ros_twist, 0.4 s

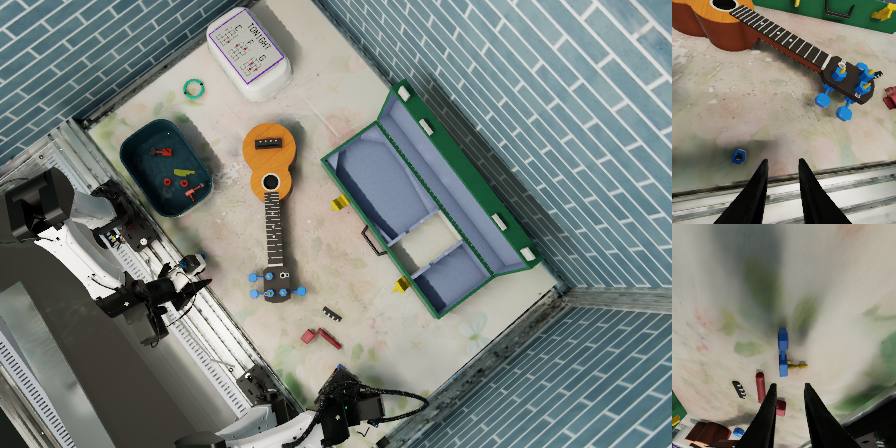R 175 -360 52, 18 12 -98, -95 -25 -21, 27. L 74 39 72, 70 -18 -69, -8 -98 18, 31. Camera 307 -181 1269, 8 10 -99, 77 -64 0

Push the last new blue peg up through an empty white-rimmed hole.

right_twist: {linear: {x: 0.001, y: -0.020, z: -0.008}, angular: {x: -0.03, y: -0.02, z: -0.06}}
right_gripper: {position: 0.026}
left_twist: {linear: {x: -0.004, y: -0.005, z: 0.007}, angular: {x: -0.09, y: -0.01, z: 0.05}}
left_gripper: {position: 0.031}
